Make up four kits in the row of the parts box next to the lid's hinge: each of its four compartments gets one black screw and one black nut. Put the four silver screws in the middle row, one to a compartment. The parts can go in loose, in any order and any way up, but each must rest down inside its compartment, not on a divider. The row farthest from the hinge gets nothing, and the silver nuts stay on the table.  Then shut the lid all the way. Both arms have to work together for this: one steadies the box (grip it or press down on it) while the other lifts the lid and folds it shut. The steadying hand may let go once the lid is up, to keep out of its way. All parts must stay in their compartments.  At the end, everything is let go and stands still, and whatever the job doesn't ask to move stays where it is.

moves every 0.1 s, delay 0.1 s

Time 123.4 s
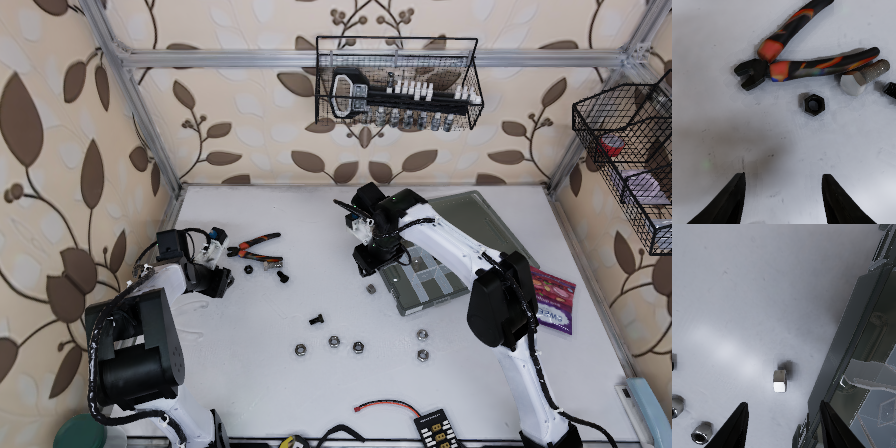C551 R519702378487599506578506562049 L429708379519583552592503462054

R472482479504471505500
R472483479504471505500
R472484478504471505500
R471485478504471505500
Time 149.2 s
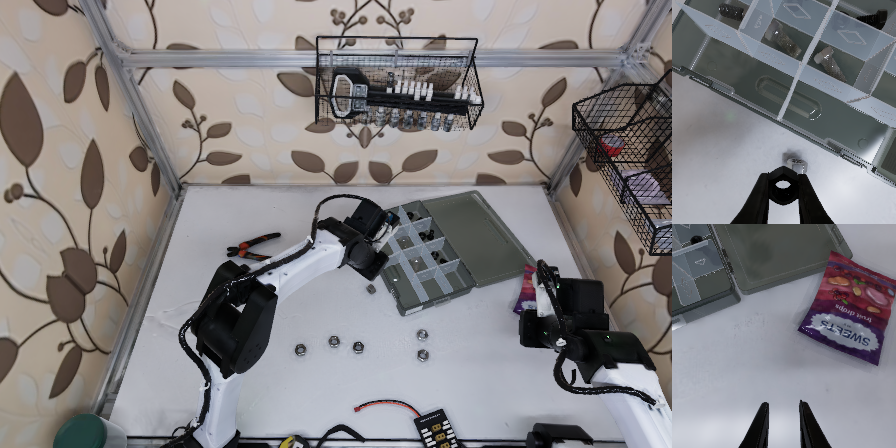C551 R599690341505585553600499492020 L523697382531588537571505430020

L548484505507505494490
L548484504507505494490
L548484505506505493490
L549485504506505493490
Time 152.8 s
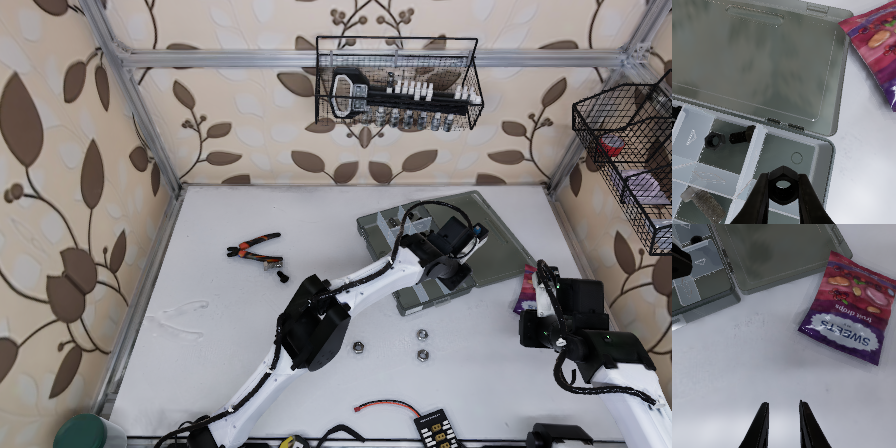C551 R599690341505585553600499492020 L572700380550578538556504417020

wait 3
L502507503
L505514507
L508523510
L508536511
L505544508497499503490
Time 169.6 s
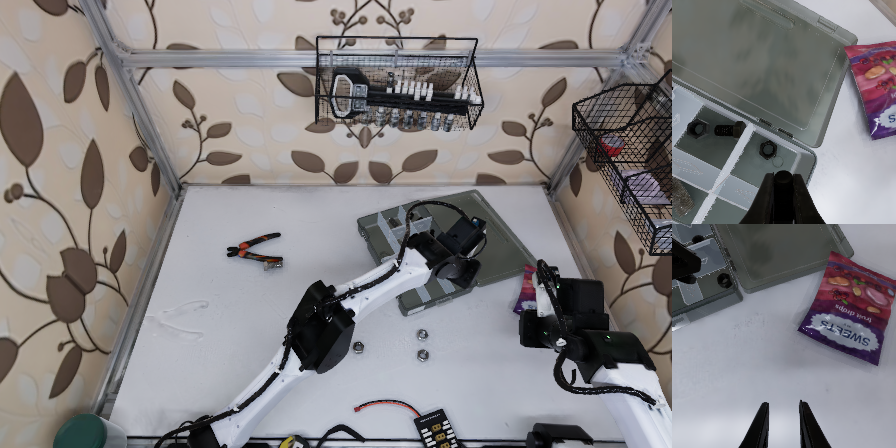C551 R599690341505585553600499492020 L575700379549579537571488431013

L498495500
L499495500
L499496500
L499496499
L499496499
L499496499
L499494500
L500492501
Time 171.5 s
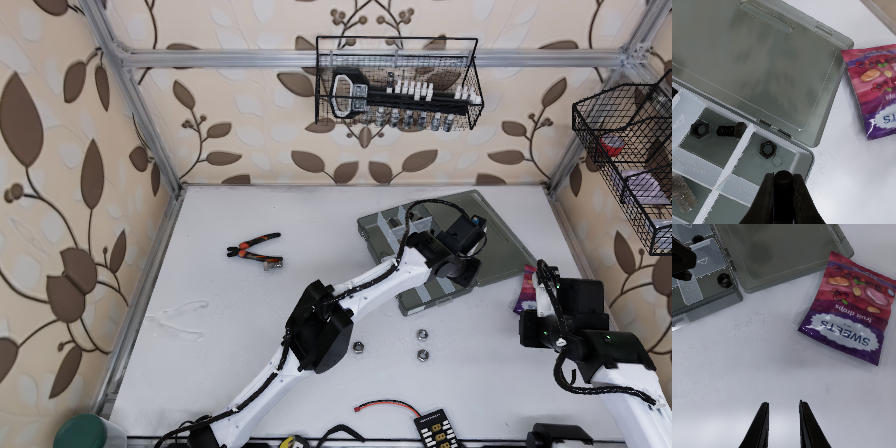C551 R599690341505585553600499492020 L575698379550578538571488431013

L506540510
L505546509
L502544507498499503490
L500538506498499503490
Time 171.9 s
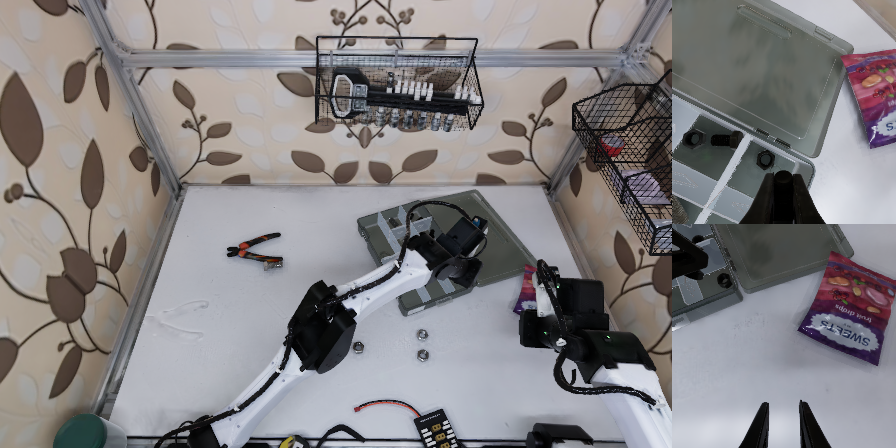C551 R599690341505585553600499492020 L577701380552576539571487431013

L499532505498499502514
L499531505498499503508
L497532504498499503506
L497530504498499503500
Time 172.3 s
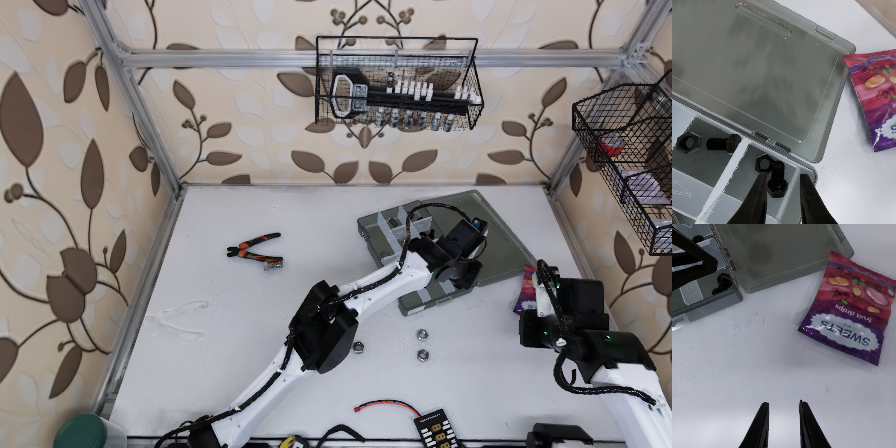C551 R599690341505585553600499492020 L578702380552576539571487431022

L497529503497500504500
L497523501497500503500
L498513500
L496490497
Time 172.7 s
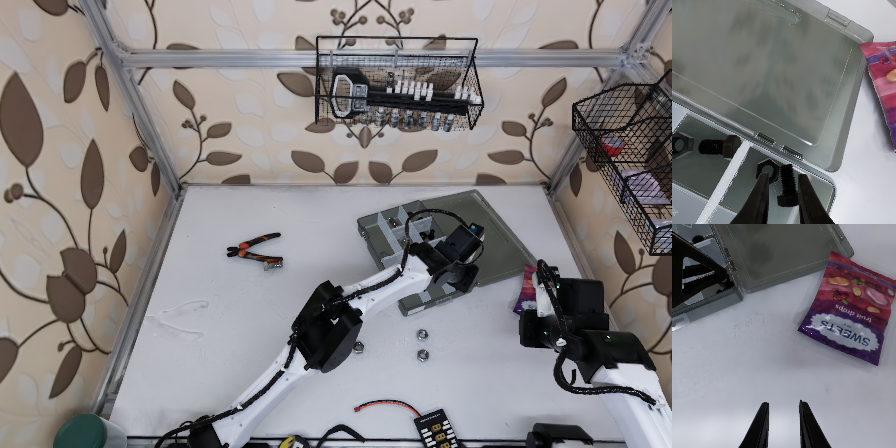C551 R599690341505585553600499492020 L578708382551577539571487431020

L494476497
L488458496501501503500
L483443497503502503500
L470453498504504506505
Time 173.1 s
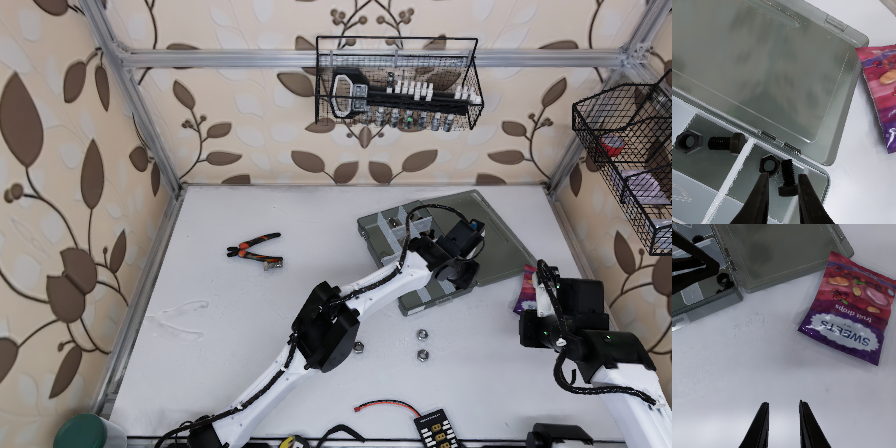C551 R599690341505585553600499492020 L576705382550578538572488431020

L459455499506505508505
L453456501508506508500
L452459503509507507500
L455466505510508507500
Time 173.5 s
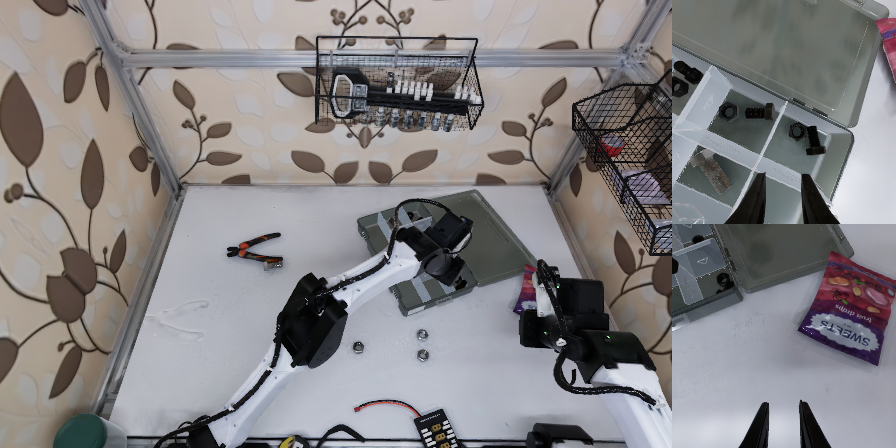C551 R599690341505585553600499492020 L562700381541584536570496429025

L457472506510508507500
L458475507510509507500
L458474507510509506500
L458473507511509506500
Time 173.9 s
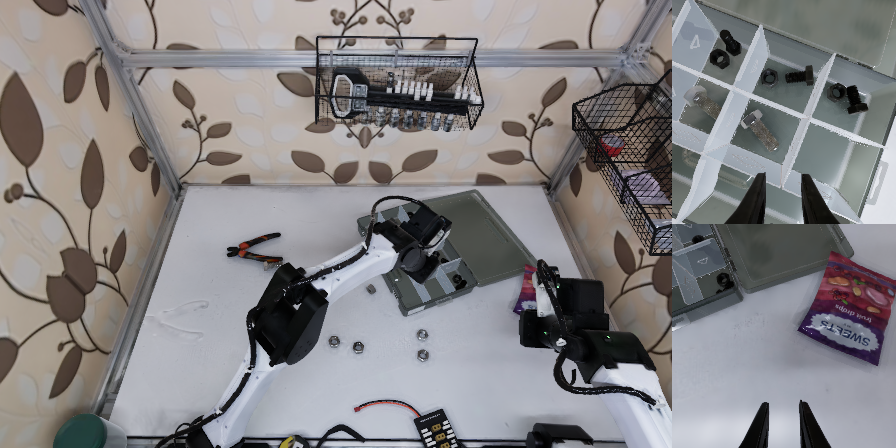C551 R599690341505585553600499492020 L547701382535587535565504424025

L458471507510509506500
L459472506510510506500
L459474506509510506500
L457477505508510507500
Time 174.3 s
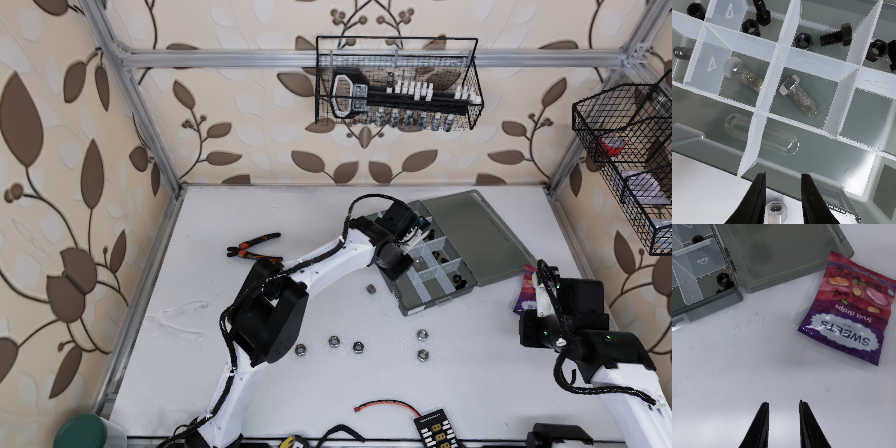C551 R599690341505585553600499492020 L535700384530588536560511421025

L457478505507510507500
L458479503507511507500
L457480502506511507500
L456481501505511507500
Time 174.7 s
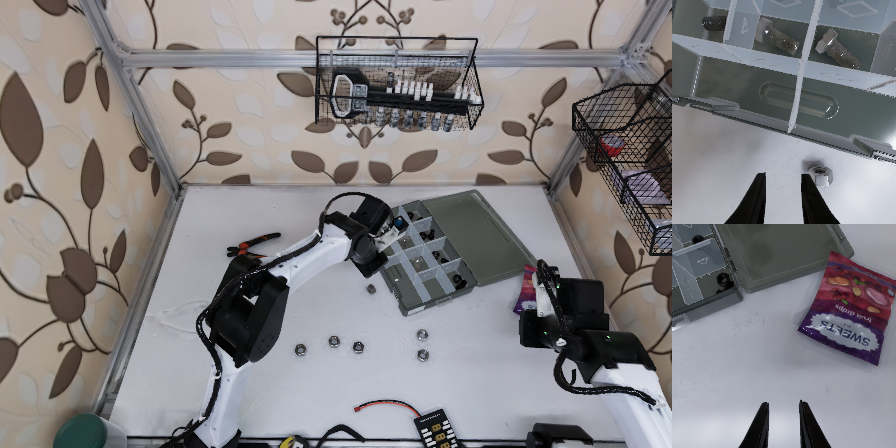C551 R599690341505585553600499492020 L520700387525590536553518417025

L456482501504511507500
L456484499503512507500
L456485496502512507500
L457487494501513507500
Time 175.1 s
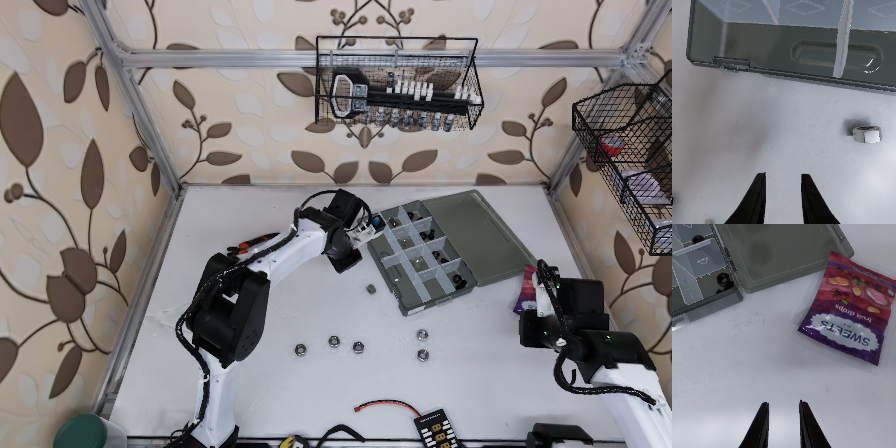C551 R599690341505585553600499492020 L506700390520591536546523415025

L457487494501513507500
L457488494500513506500
L457489494500513506500
L457490493499513506500
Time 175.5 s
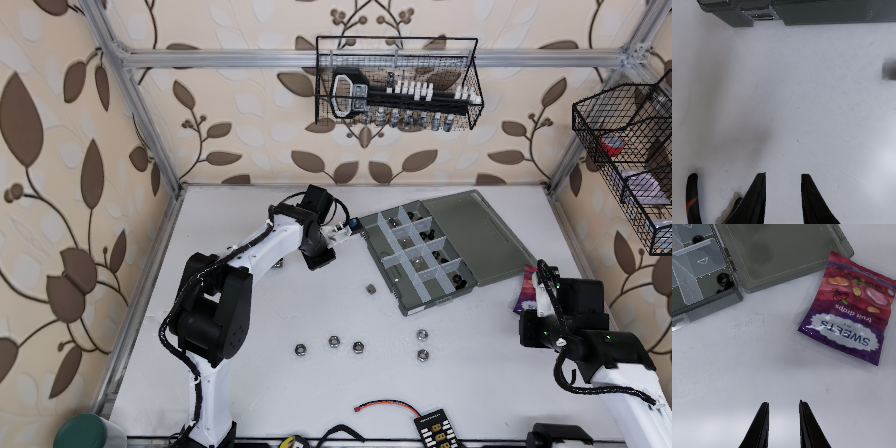C551 R599690341505585553600499492020 L491700392517593534538526411025

L458490493499513506500
L459491492498513505500
L460492492498514505500
L462493491498513504500
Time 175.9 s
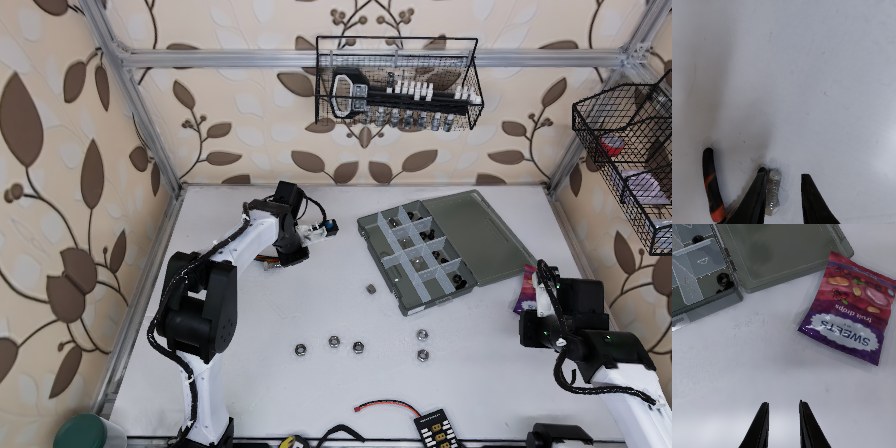C551 R599690341505585553600499492020 L477702394513594531529526408025

L468494491498513504500
L475495490498512503500
L484499490498510502500
L491502490498508500500
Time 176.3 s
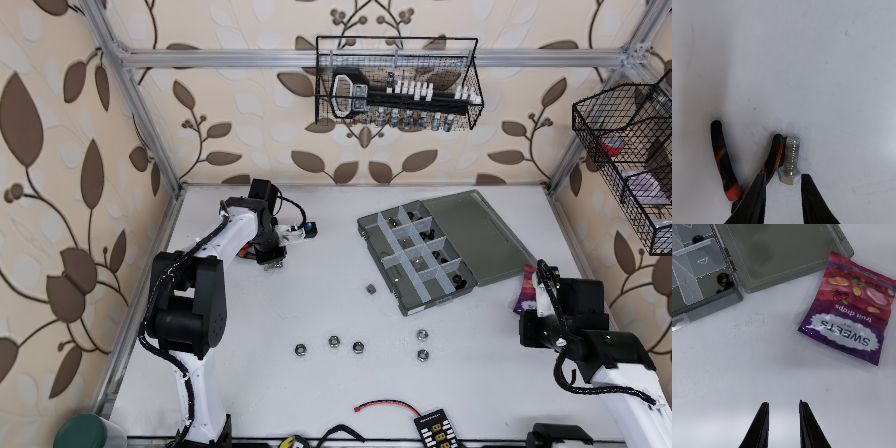C551 R599690341505585553600499492020 L464702395511595529520527406025

L495505490497506500500
L497505492498505499500
L498505495499504499500
L498507495498504499500
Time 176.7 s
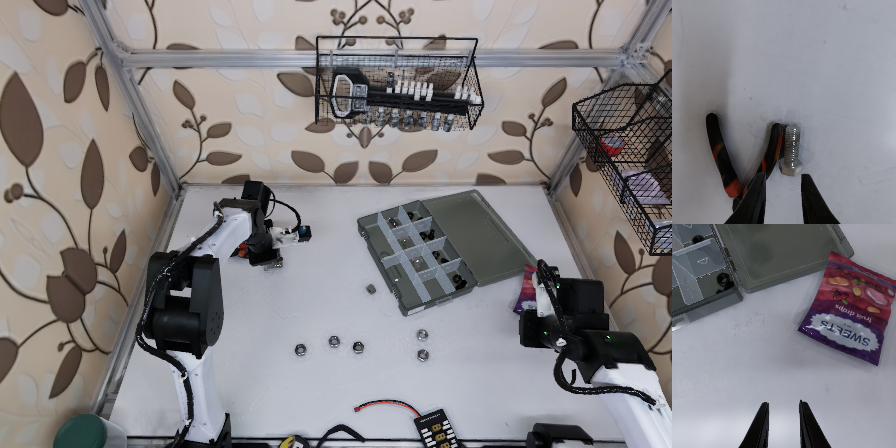C551 R599690341505585553600499492020 L462704394511595528517526405025

L498507495498504499500
L498508495498503499500
L499507495498503499500
L501506494498503499500
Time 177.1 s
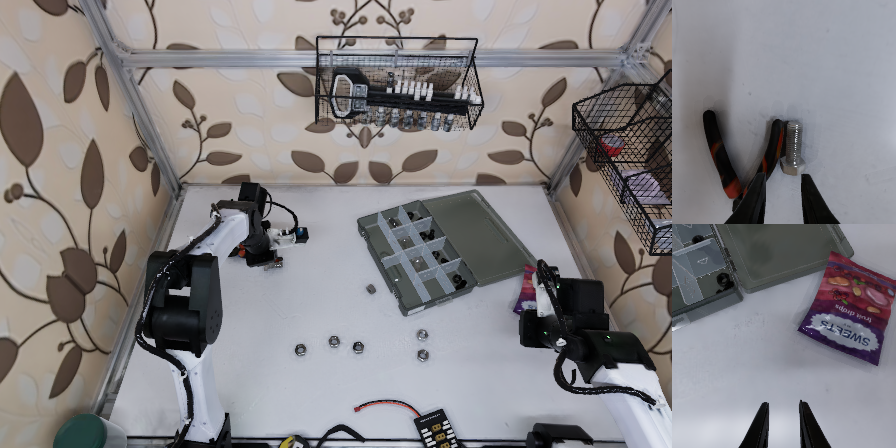C551 R599690341505585553600499492020 L460705394511595528516526405025

L503504494498503499500
L503503494498502499500
L503503493498502499500
L503503493498502498500
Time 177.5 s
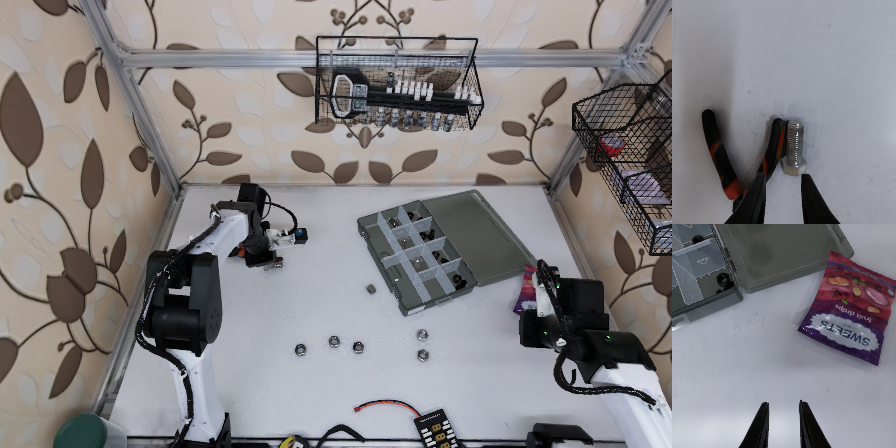C551 R599690341505585553600499492020 L460706395511595528515526405025

L503502494498502499500
L503499496
L501498498
L501498498
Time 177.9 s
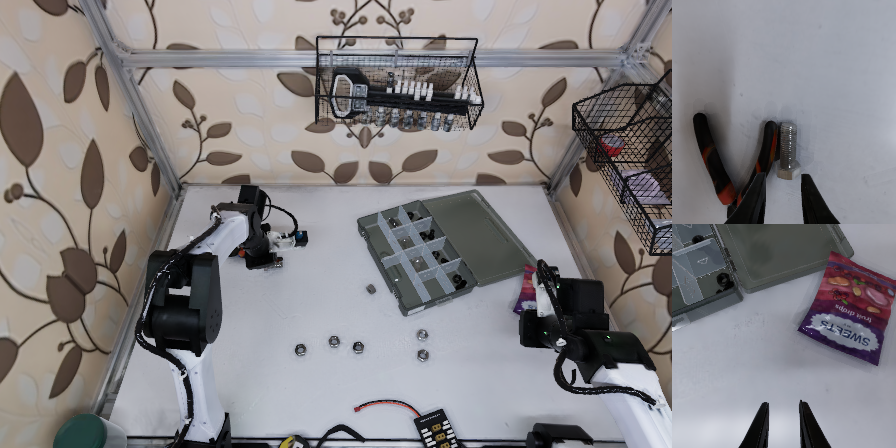C551 R599690341505585553600499492020 L460707394512596527514525404025

L501498498
L501498498
L500498498
L500498499
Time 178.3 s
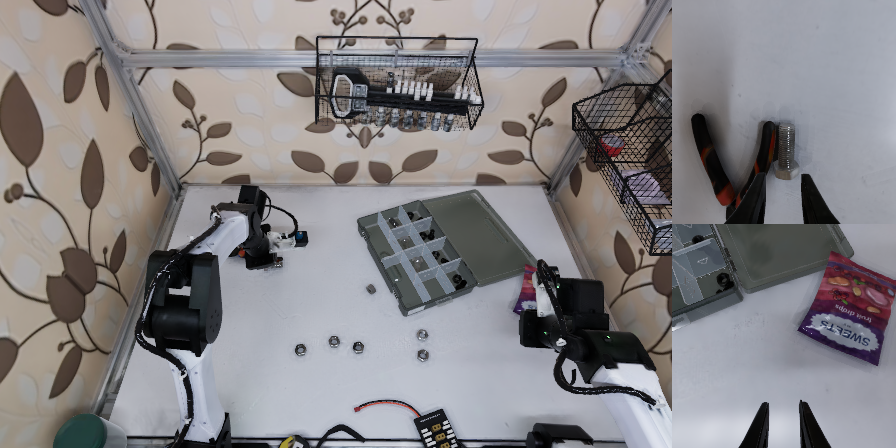C551 R599690341505585553600499492020 L460707393512596526514524404025

L501498500
L501498500
L501498501
L500498501
L500498501
L500498501
L500498501
L500498501
L500498501
L500498501
L500498501
L500498501
L501505502497500499500
L501512502494500499500
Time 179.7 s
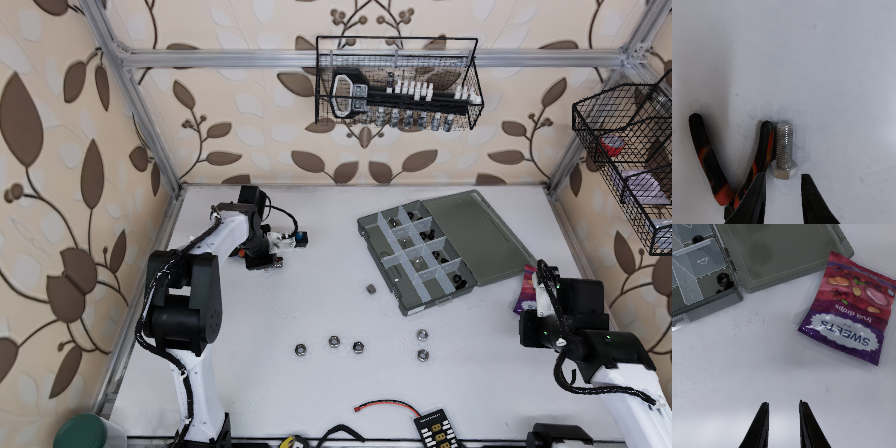C551 R599690341505585553600499492020 L460707393512596525514523404025

L502517503492500498500
L503524502489501498500
L502524498490501498500
L501521497492500499500
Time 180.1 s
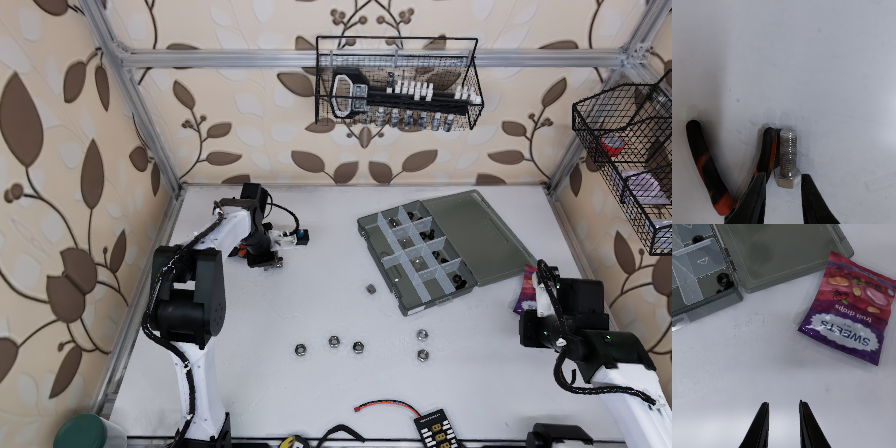C551 R599690341505585553600499492020 L461710395514597520514518403025

L500517497495500499500
L499515499497500499500
L499517499497500499500
L499520499497500499500
L499520499497500499500
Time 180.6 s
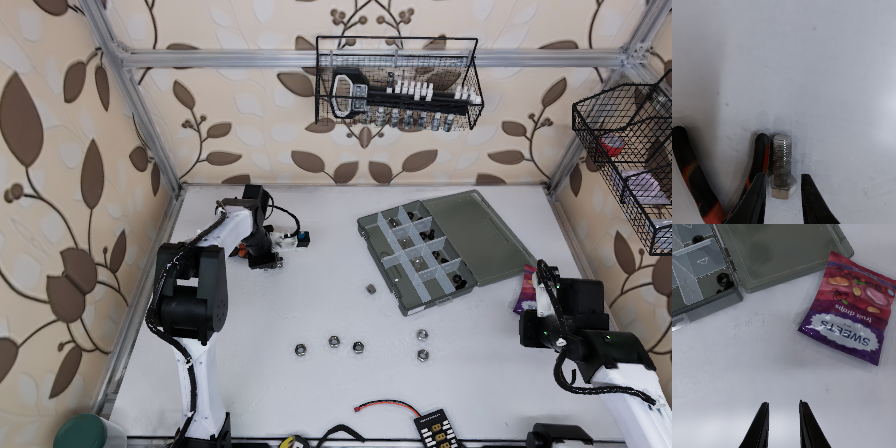C551 R599690341505585553600499492020 L462711394514597518514516402025

L499523499497500499500
L499524497496500500500
L498523497496500500500
L498521497496500500500
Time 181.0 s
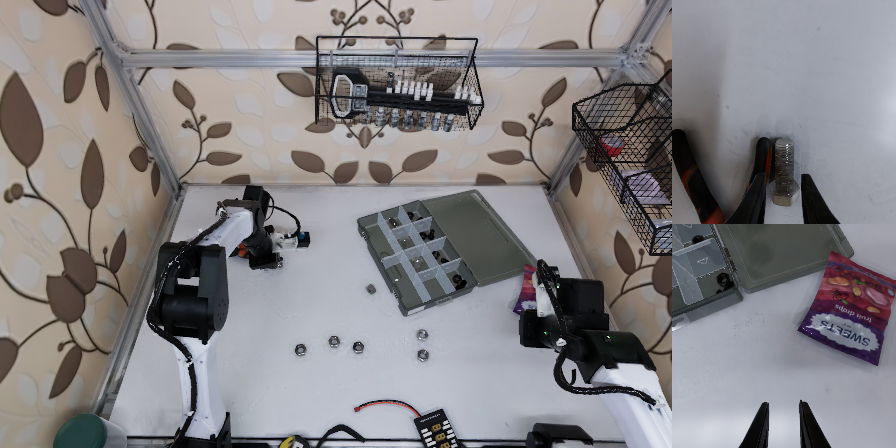C551 R599690341505585553600499492020 L462713395514597519514517402025

L498519497497500500500
L498518496497500500500
L498518496497500500500
L498517496496500500500
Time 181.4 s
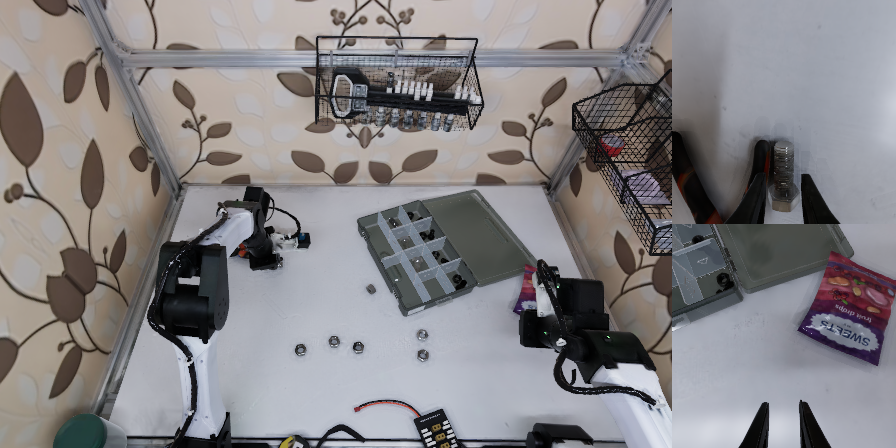C551 R599690341505585553600499492020 L462714395514597518514516402025

L498514497497500500500
L498509498
L499503499
hold
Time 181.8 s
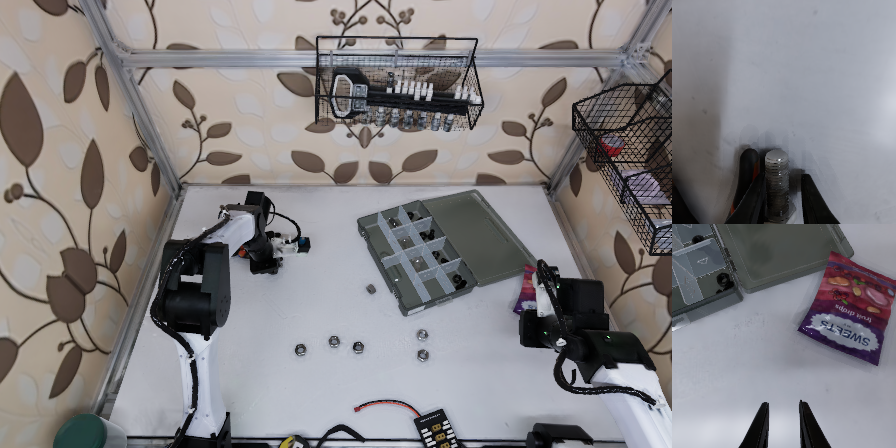C551 R599690341505585553600499492020 L461718394514598516513514402025

hold
hold
L500500499500500500475
L500500500500500500475
L500500499499500500486
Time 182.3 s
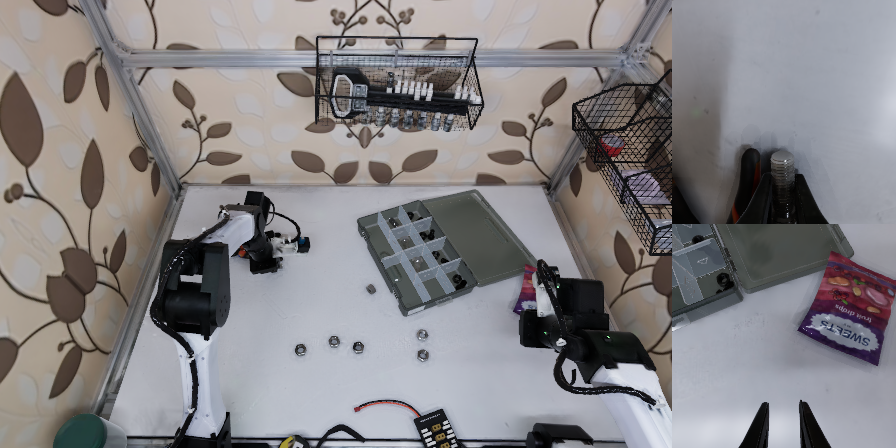C551 R599690341505585553600499492020 L461718394514598516514514402015

L500500499499500500486
L500500499499500500486
L501485499
L503470499500500501490
L511451498502497501490
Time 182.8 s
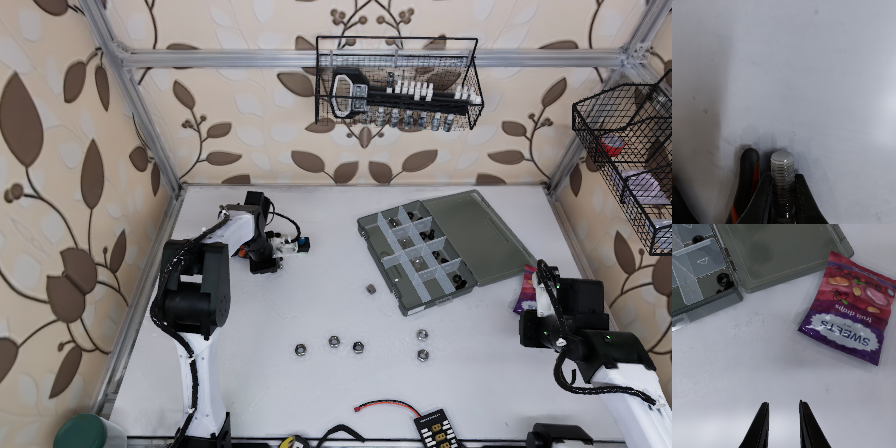C551 R599690341505585553600499492020 L461717393514598515513513402015

L521433501505494501490
L531433500507492501490
L540437498508492501490
L541448496508491501490
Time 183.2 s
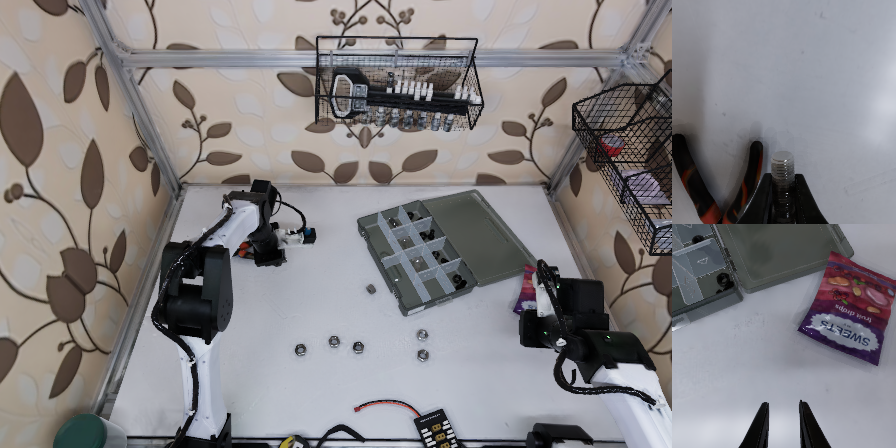C551 R599690341505585553600499492020 L469705392514598515516513402015

L525463497506492502490
L525469499507491501490
L530470500508490501490
L538468501510489500490
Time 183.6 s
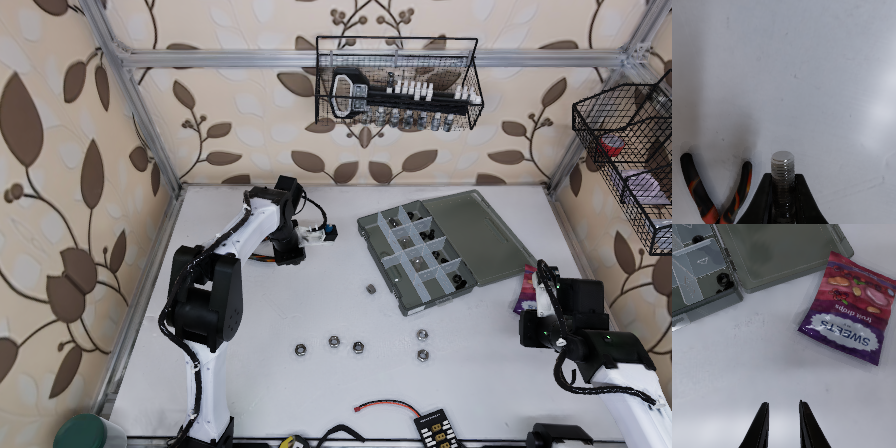C551 R599690341505585553600499492020 L478702389512598515520512403015

L532467503511492500490
L533468504511492499490
L534468507512490498490
L539468508513489497490
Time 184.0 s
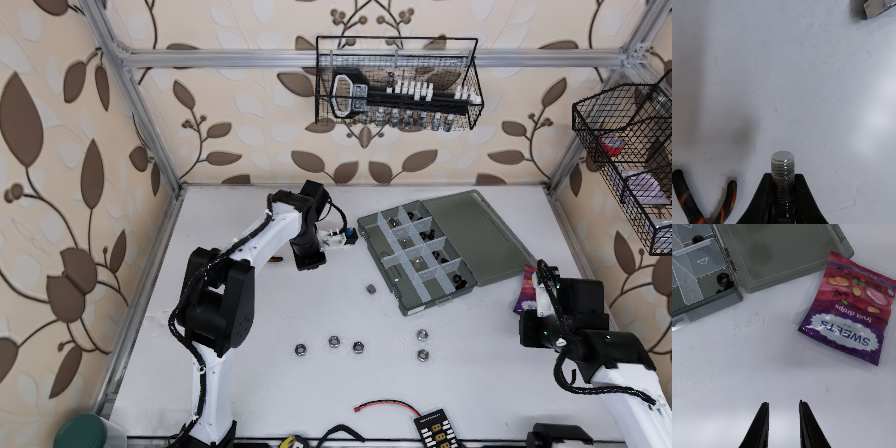C551 R599690341505585553600499492020 L489701386510598516524513404015

L532470508513491497490
L536474507512491497490
L538475508512490496490
L544475509513489495490
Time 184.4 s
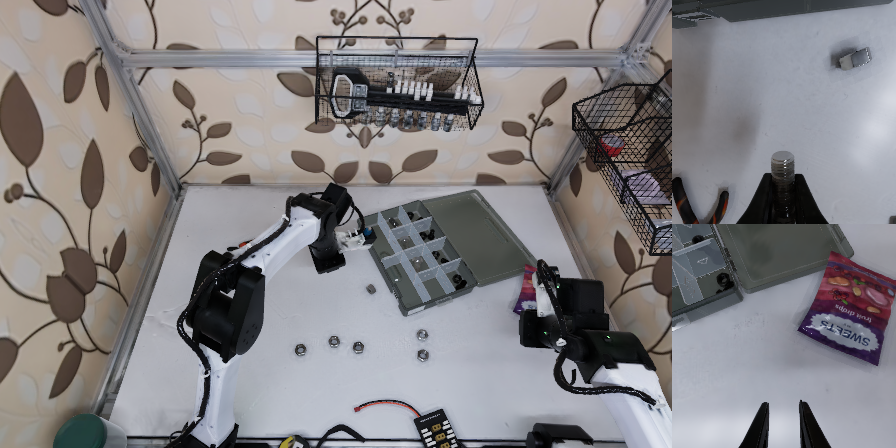C551 R599690341505585553600499492020 L499699384510597520529517406015

L535479510511491496490
L537484509510491496490
L538486509510490496490
L544485508511490495490
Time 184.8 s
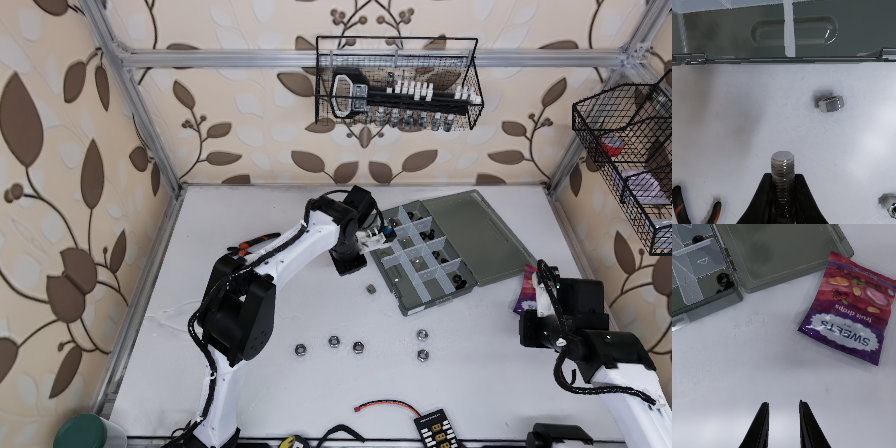C551 R599690341505585553600499492020 L511697383511596525535520408015

L536484508510492495490
L539482507510492494490
L541482508510490493490
L547482508511489493490
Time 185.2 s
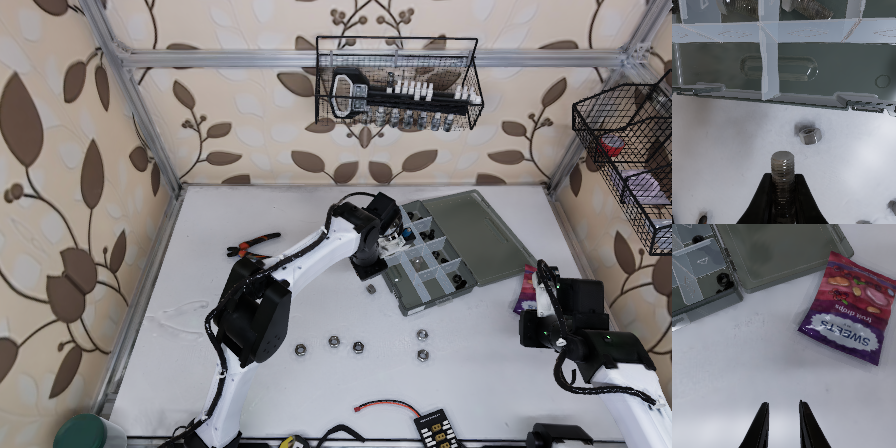C551 R599690341505585553600499492020 L521697381513595528538522410015

L536484507510491494490
L538485504509491494490
L539484505509490493490
L546482507510490492490
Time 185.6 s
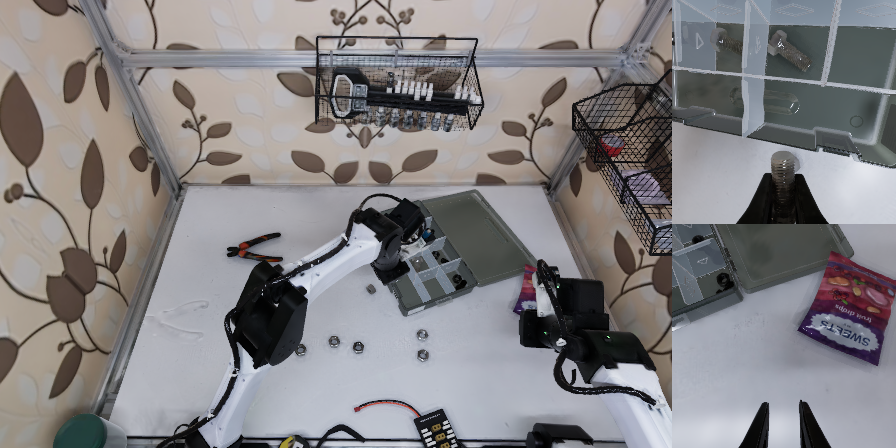C551 R599690341505585553600499492020 L532697379515594532543523413015

L534484506509491493490
L536486502508492493490
L535486502508491493490
L539484505509491492490
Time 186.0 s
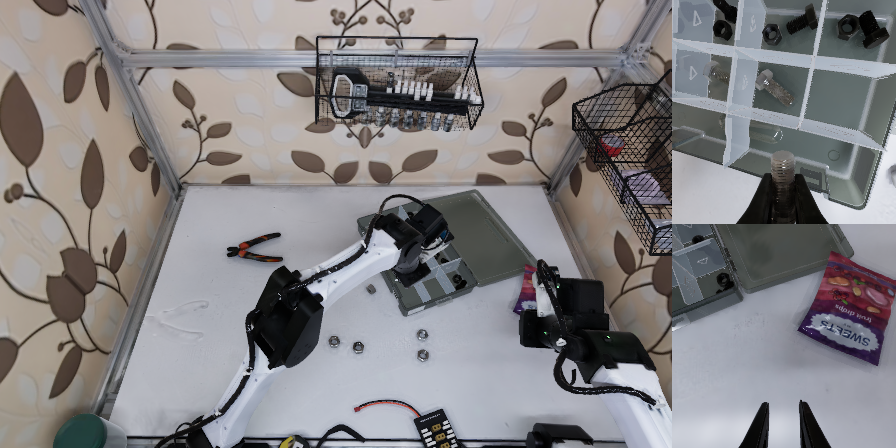C551 R599690341505585553600499492020 L544697378518592536550523416015

L536485503508491493490
L529489502507492494490
L522491503507493495490
L515493504506494496490
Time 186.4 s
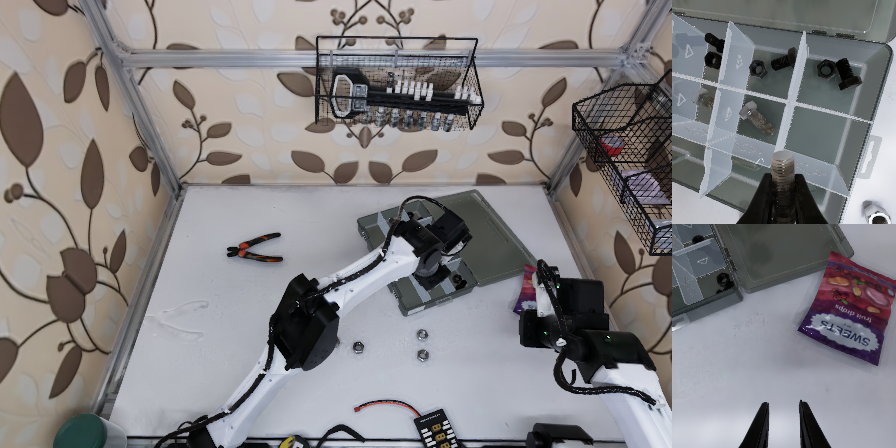C551 R599690341505585553600499492020 L553698377520590538554522419015

L514491506507494496490
L515488507507495495490
L516486507508496495490
L517486507508496494490
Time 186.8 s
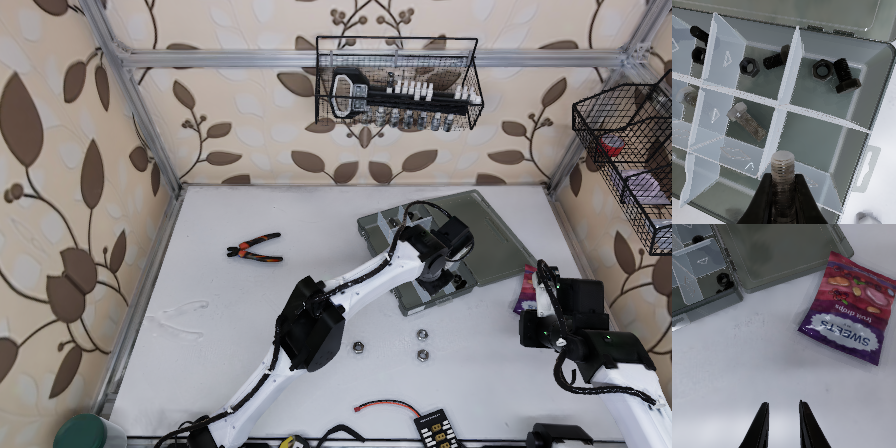C551 R599690341505585553600499492020 L555701376519591538556522420015

L518486507508496494490
L517486507508496494490
L516487507508497495490
L514487507507497495490
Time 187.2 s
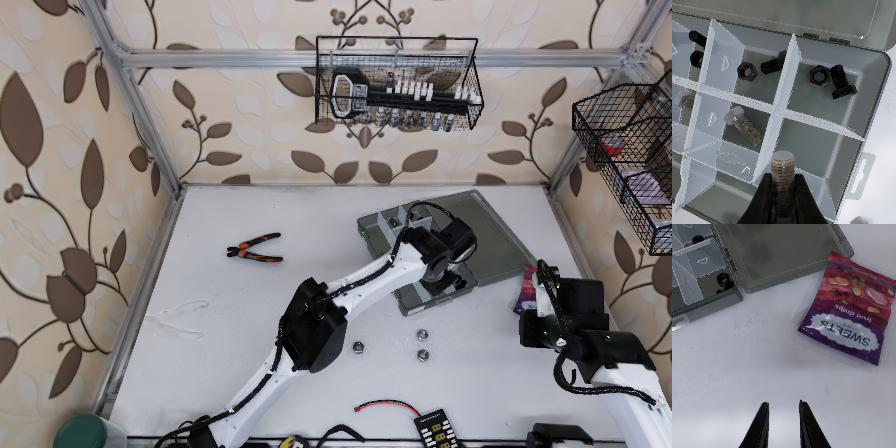C551 R599690341505585553600499492020 L556701376519590539557522421015

L513487507507497495490
L513487507507497495490
L512488506507498496490
L511488506506498496490
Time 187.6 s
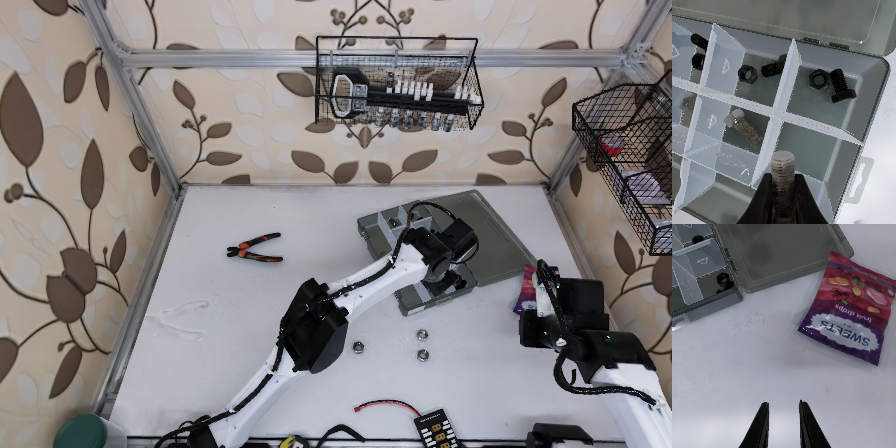C551 R599690341505585553600499492020 L557701376520589540558523421015

L507488506505498497490
L503489506503499497490
L500494504
L499498502
